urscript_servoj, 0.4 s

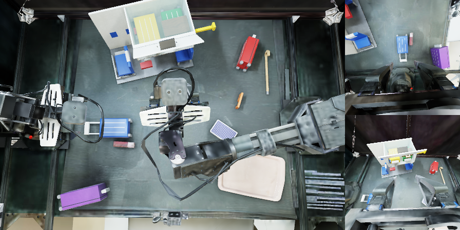R joints 15 24 -30 -58 102 92, 54 8 295, 85 6 -53, 7 -100 0, 55. L joints -10 -42 40 4 75 -12, -17 279 205, 1 -30 -95, -100 -1 0, 62. Camera -112 0 867, 17 1 -99, 1 -100 -1
servoj([0.2550, 0.4253, -0.5254, -1.0138, 1.7827, 1.6087]) # right
rq_move(33) # right
servoj([-0.1744, -0.7399, 0.7059, 0.0643, 1.3125, -0.2030]) # left
rq_move(2) # left

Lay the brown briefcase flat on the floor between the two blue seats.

servoj([0.1447, 0.2667, 0.1362, -1.3477, 1.3968, 1.9754]) # right
rq_move(80) # right
